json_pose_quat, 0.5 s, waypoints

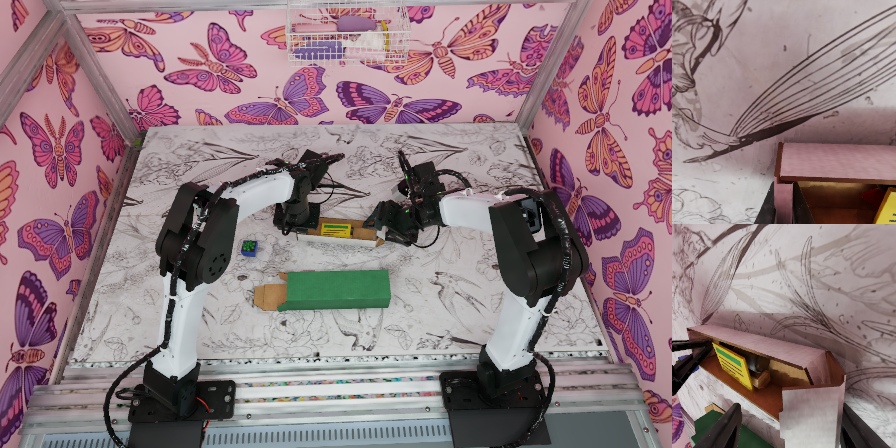R 361 -107 46, 24 59 -77, -15 -76 -63, 61. L 389 81 19, 16 1 -99, -14 -99 -3, 8. Camera -156 9 877, 54 -2 -84, -4 -100 0
{"right": {"position": [0.361, -0.107, 0.046], "rotation": [0.326, -0.935, 0.110, -0.089], "gripper": 0.061}, "left": {"position": [0.389, 0.081, 0.019], "rotation": [0.009, -0.994, 0.071, -0.078], "gripper": 0.008}}

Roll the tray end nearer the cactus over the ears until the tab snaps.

{"right": {"position": [0.365, -0.097, 0.048], "rotation": [0.334, -0.933, 0.099, -0.092]}, "left": {"rotation": [0.010, -0.994, 0.071, -0.077], "gripper": 0.002}}
